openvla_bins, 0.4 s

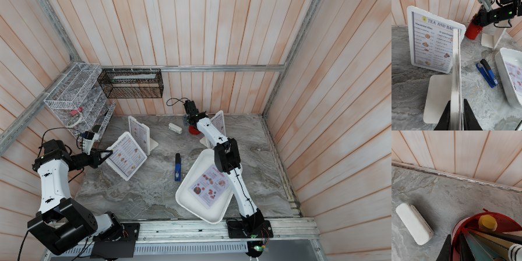R -40 -74 1048, -19 -9 98, 96 -20 17, 11. L -398 101 747, 56 -18 81, 82 18 -54, 15. Camera 883, -1 -63 -77

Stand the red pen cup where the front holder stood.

128 128 128 128 128 128 0 128 128 128 128 128 128 0
